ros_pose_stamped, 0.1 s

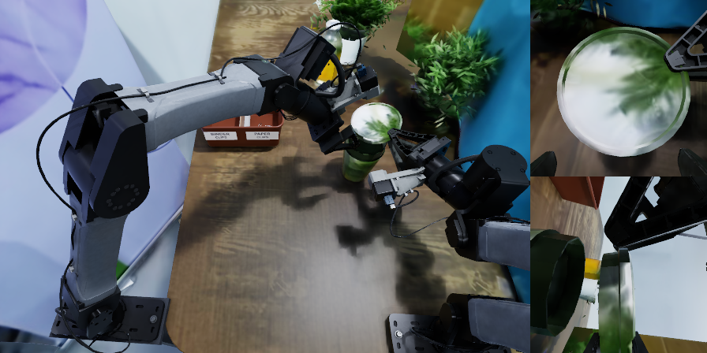R 329 -219 171, 82 57 -8, -2 17 99, 21. L 359 -134 163, 17 -73 -67, -97 -22 0, 91. Camera -70 -8 644, 53 6 -84, 6 -100 -3
right_pose: {position: {x: 0.3289, y: -0.2195, z: 0.1709}, orientation: {x: 0.289, y: 0.676, z: 0.576, w: 0.358}}
right_gripper: {position: 0.0209}
left_pose: {position: {x: 0.3589, y: -0.1337, z: 0.1635}, orientation: {x: 0.713, y: -0.569, z: 0.320, w: 0.254}}
left_gripper: {position: 0.0909}

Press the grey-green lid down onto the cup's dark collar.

right_pose: {position: {x: 0.3290, y: -0.2196, z: 0.1706}, orientation: {x: 0.289, y: 0.676, z: 0.576, w: 0.357}}
right_gripper: {position: 0.0181}
left_pose: {position: {x: 0.3592, y: -0.1400, z: 0.1758}, orientation: {x: 0.706, y: -0.571, z: 0.330, w: 0.258}}
left_gripper: {position: 0.0918}
